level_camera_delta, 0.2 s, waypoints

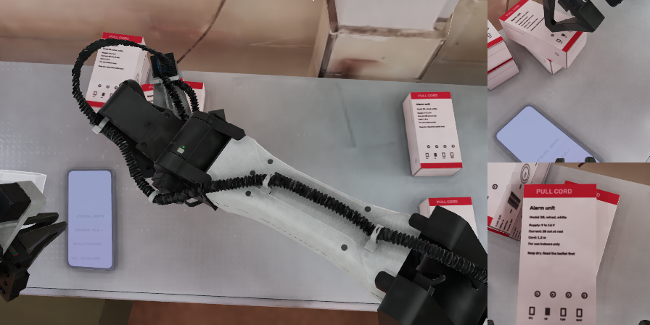R -95 670 269, -15 85 51, 98 5 20, 87. L -240 634 134, 60 58 55, 68 -1 -73, 13. Camera 801, 0 95 32, 100 0 0

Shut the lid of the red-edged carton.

R505466502509502502501 L500500500500500500499
